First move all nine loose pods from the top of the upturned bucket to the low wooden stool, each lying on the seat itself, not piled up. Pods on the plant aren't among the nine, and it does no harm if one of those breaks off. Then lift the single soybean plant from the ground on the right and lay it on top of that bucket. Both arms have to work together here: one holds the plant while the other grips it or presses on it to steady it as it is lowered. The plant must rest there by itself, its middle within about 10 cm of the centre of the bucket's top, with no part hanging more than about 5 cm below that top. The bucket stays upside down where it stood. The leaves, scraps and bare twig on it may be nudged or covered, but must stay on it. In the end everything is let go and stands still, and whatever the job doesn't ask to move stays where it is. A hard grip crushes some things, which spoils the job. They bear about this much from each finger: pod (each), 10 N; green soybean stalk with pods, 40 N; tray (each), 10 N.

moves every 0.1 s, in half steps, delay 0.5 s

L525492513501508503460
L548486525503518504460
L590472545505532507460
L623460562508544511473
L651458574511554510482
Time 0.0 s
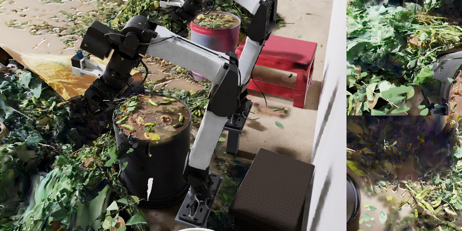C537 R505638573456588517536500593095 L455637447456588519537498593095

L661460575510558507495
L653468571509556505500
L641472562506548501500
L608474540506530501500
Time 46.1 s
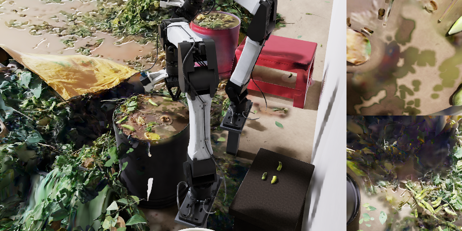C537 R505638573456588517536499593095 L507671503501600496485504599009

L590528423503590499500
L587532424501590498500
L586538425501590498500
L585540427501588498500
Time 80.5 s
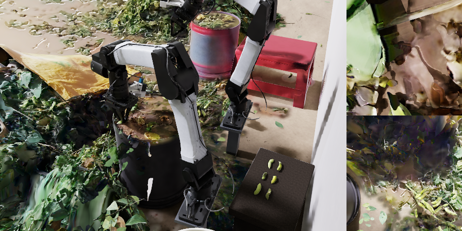C537 R505638573456588517536499593095 L461681487501600499580499440012

L511494492493500492500
L507506495494500495500
L503508499496500495500
L502508501
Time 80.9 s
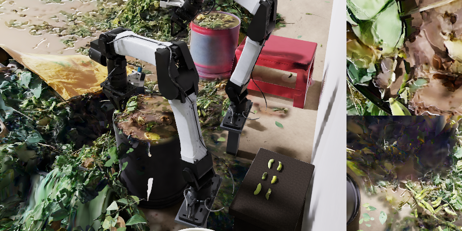C537 R505638573456588517536499593095 L460671489498600502580503440012

L502508501
L501508503
L499506502
L496504503
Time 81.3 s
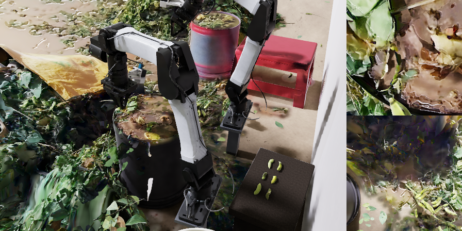C537 R505638573456588517536499593095 L461668487499600501580501440012

hold
hold
hold
hold
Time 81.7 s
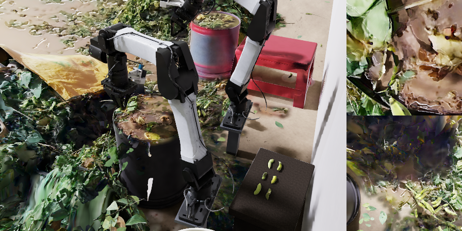C537 R505638573456588517536499593095 L461669487500600499580499440012

hold
L528496499
L556494496
L607492493500498500500
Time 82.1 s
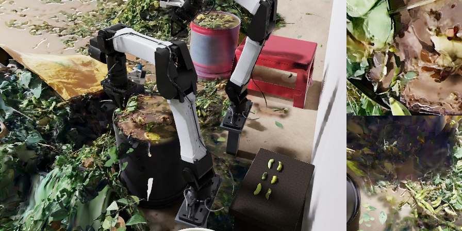C537 R505638573456588517536499593095 L461669487501600499580499440012

L643482489
L665480491504492505500
L669486491506488505500
L670502490504482505500
L669514487504480502500
L667522488504476502500
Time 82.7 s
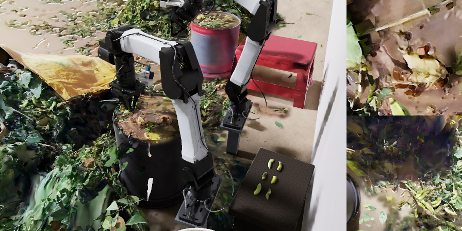C537 R505638573456588517536499593095 L471670487503600496579495439012

L662528492504472502500
L663538495505470503500
L659546497506468501500
L658558499509466500500
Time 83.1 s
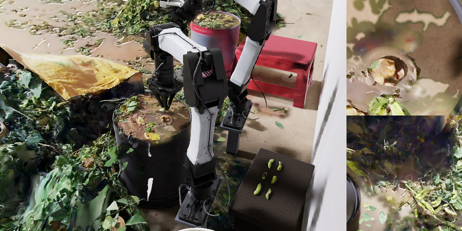C537 R505638573456588517536499593095 L505668486501600497578497437012

L654566504511466501500
L652584507509466500500
L650598511508468497500
L638614513511470497500
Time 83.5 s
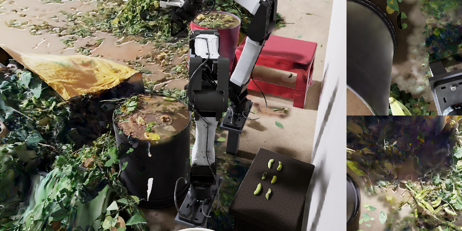C537 R505638573456588517536499593095 L530672483499600495578497438012

L632626515512474495500
L609636516513476493500
L592640519513480493500
L561616521514484491500
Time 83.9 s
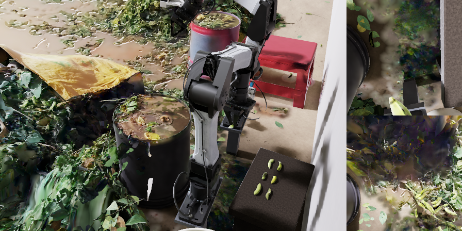C537 R505638573456588517536499593095 L558685480496600494583500444012

L543594522514490491500
L528564519514494490500
L518550516513496493500
L512532511510498494500
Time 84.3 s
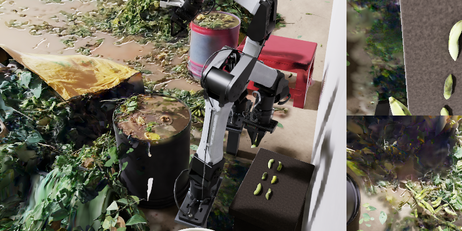C537 R505638573456588517536499593095 L575706479495600493587501450012

L507520508508500497500
L502510505505500498500
L496510503
L495508502
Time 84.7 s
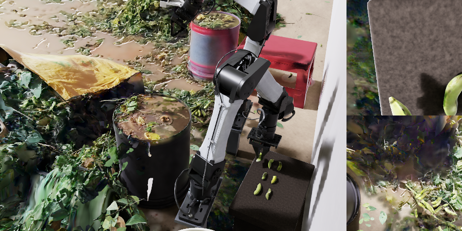C537 R505638573456588517536499593095 L580717480497600496589501454012

L496510500
L496508500
L496506500
L497502501
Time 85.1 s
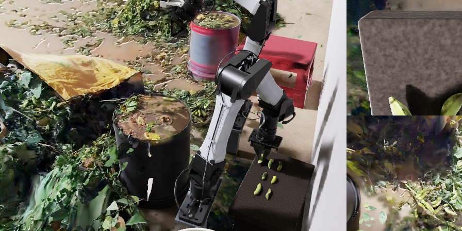C537 R505638573456588517536499593095 L581719481499600498589500455012

hold
hold
hold
L499500502502500501507
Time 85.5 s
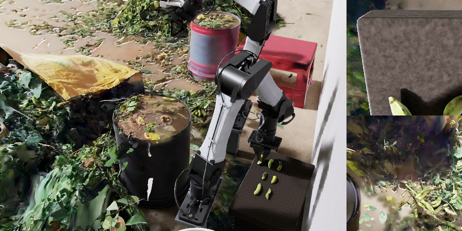C537 R505638573456588517536499593095 L581720481499600498589500455012

L499500502502500501507
hold
hold
hold
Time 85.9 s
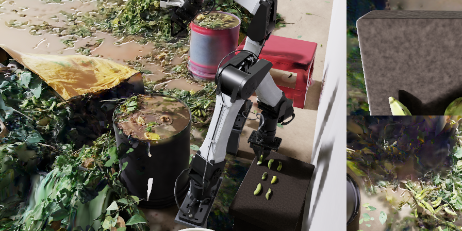C537 R505638573456588517536499593095 L581720481499600498589500455012

hold
L496470498
L493442496
L473394500500492500500
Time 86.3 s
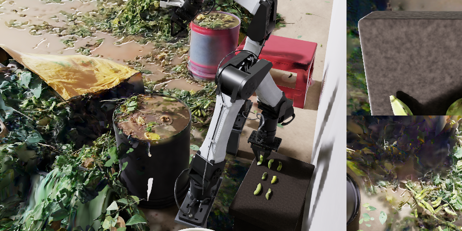C537 R505638573456588517536499593095 L581721481499600499589501455018

L458354507501484498500
L429338519502462496500
L397344525500444500500
L370368525494428503500
L364384524490420506500
L364402526491416504500
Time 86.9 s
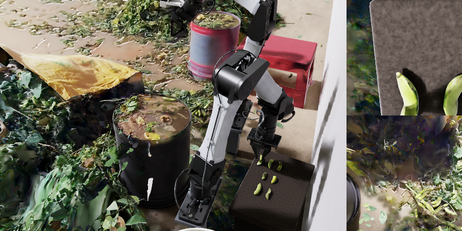C537 R505638573456588517536499593095 L579714481498600499589501455018

L368412528492416503500
L372424530495416502500
L375428536496416500500
L377438542496416500500
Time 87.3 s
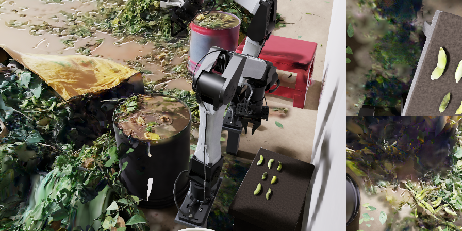C537 R505638573456588517536499593095 L565691488501600502599499483018

L376448548496416500500
L370462554494416499500
L366468558494416499500
L366472563496424498500
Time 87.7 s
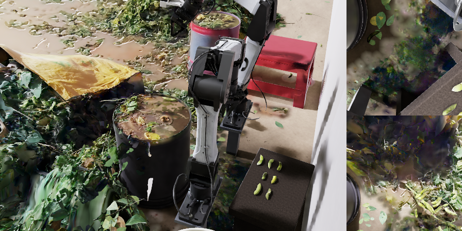C537 R505638573456588517536499593095 L544679496500600500596500529018

L368478562496430498500
L393484550496448498500
L414490539495462497500
L454492514495478497500
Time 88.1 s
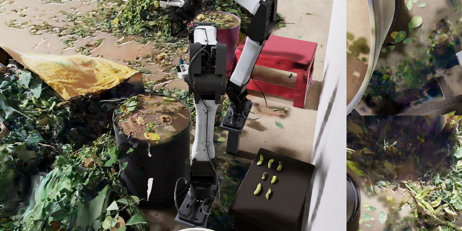C537 R505638573456588517536499593095 L520672508500600500569500572018

L479490498495488497500
L496490487495494497500
L497488489
L496490491
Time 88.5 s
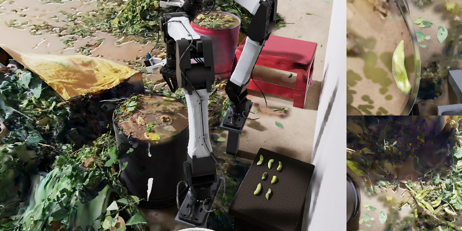C537 R505638573456588517536499593095 L502670519499600501545499589018

L495490493
L496492495
L496496495
hold
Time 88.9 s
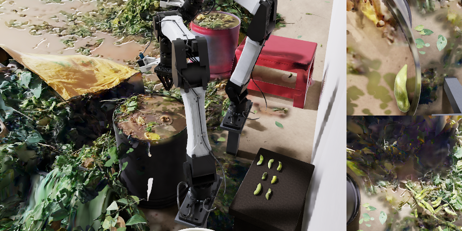C537 R505638573456588517536499593095 L499670521500600499540501592018

hold
hold
hold
hold
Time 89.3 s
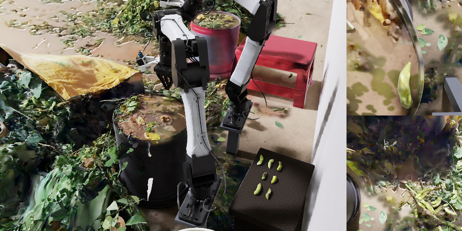C537 R505638573456588517536499593095 L498669520500600499539501592018

L499520506502500501500
L495538509506500501500
L496550507
L495544509508500502500
L495522513513500505500
L495512513513502505500
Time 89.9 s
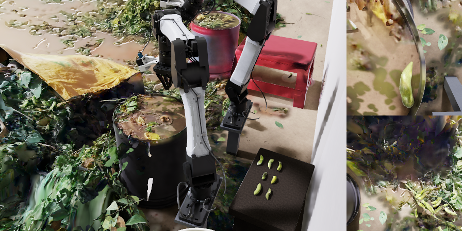C537 R505638573456588517536499593095 L498669520501600499539501592018

L498506508512502504500
L499512506507502504500
L499512506507502504500
L499512506
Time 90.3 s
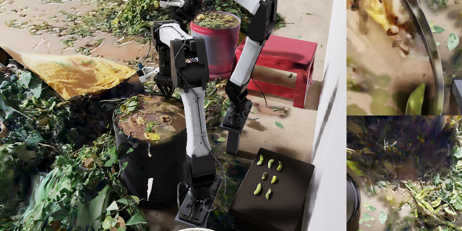C537 R505638573456588517536499593095 L498679518502600494538505592018

L498512504
L499510506
L499510506
L497510505
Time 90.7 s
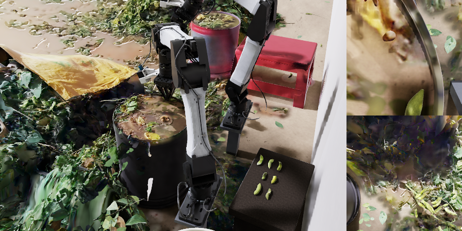C537 R505638573456588517536499593095 L498680518502600497538503592018

L498510504
L498510504
L498510504
L498510504
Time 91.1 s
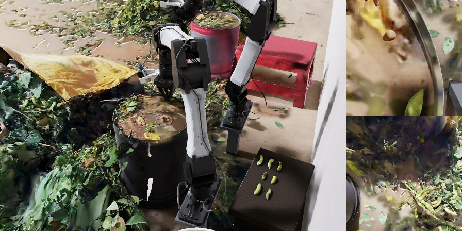C537 R505638573456588517536499593095 L498680518501600498538501592018

L498510504
L500510504
L498510504
L502492505497502501500
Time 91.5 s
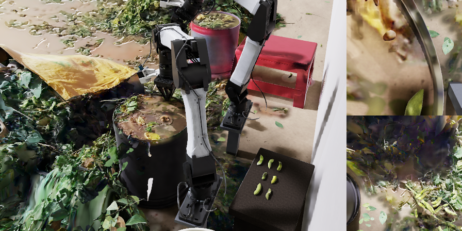C537 R505638573456588517536499593095 L498680518501600499538501592018

L504472505496502500500
L503464508497502501500
L502456510502500501500
L503466504504500502500
L503478504
L504496502
L504506502
L504516500
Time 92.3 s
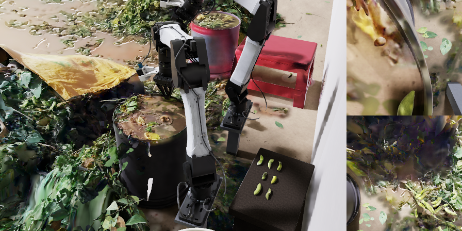C537 R505638573456588517536499593095 L498678520501600499538501592018

L505524498
L505522496
L503514499502500501500
hold
L504498502
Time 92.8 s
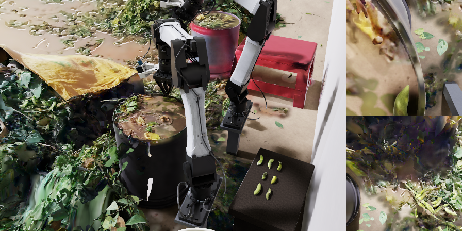C537 R505638573456588517536499593095 L498678521501600499538500592018

L504498502
L504498502
L504498502
L505498503
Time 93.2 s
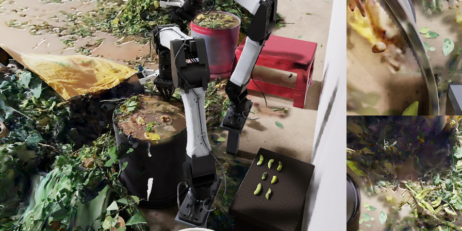C537 R505638573456588517536499593095 L498682520501600498538502592018

L504498502
hold
hold
L501498503500500500492
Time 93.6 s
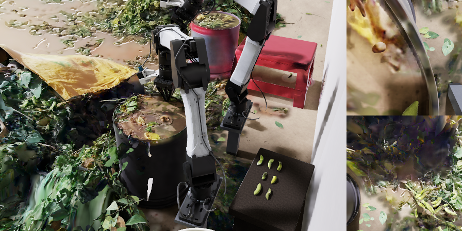C537 R505638573456588517536499593095 L498682520501600498538501592018

L501498503500500500492
L500498500499500502495
hold
hold
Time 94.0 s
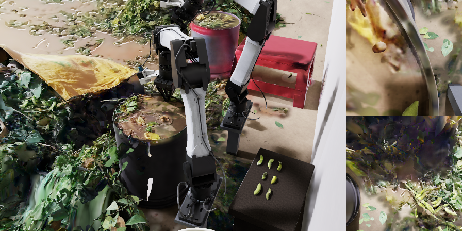C537 R505638573456588517536499593095 L498682520501600498538501593018

hold
hold
hold
L498484499
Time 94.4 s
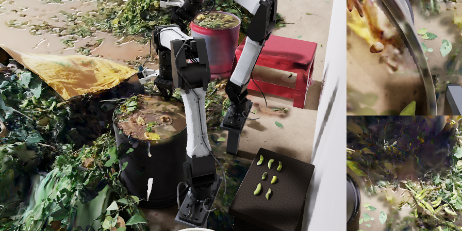C537 R505638573456588517536499593095 L498682520501600499538501593010

L501470498
L500448500
L501434498
L501440494
L503452486493500496500
L505476482490500497500
L504490484491500495500
L503500486493500496500
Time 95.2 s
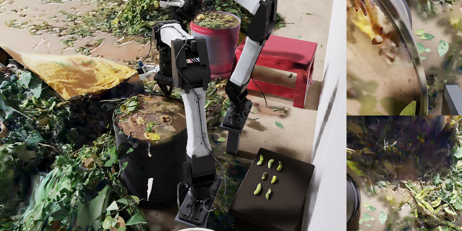C537 R505638573456588517536499593095 L498677521500600501538499593010

L502500492
L502498496
hold
hold
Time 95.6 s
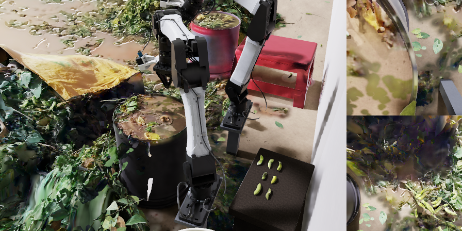C537 R505638573456588517536499593095 L498669521499600501538499593010

hold
hold
hold
L524500485500508500500
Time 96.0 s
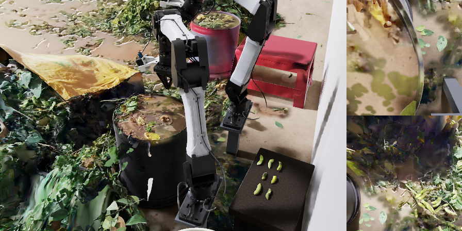C537 R505638573456588517536499593095 L498669520500600499538501593010

L545500469500516500500
L582502442500534500500
L609492426508548502500
L624490418513564500500
